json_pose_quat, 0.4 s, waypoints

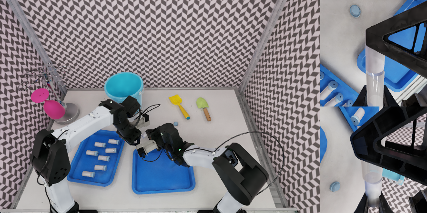R 337 2 129, 64 64 -42, 30 30 91, 15. L 287 57 129, -6 -28 -96, -66 -71 24, 22. Camera -124 -63 881, 64 1 -77, 0 -100 -1
{"right": {"position": [0.337, 0.002, 0.129], "rotation": [0.206, 0.323, 0.779, 0.497], "gripper": 0.015}, "left": {"position": [0.287, 0.057, 0.129], "rotation": [0.141, 0.924, -0.354, 0.024], "gripper": 0.022}}

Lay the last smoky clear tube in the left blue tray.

{"right": {"position": [0.331, 0.007, 0.128], "rotation": [0.205, 0.322, 0.779, 0.498], "gripper": 0.013}, "left": {"position": [0.286, 0.057, 0.129], "gripper": 0.017}}
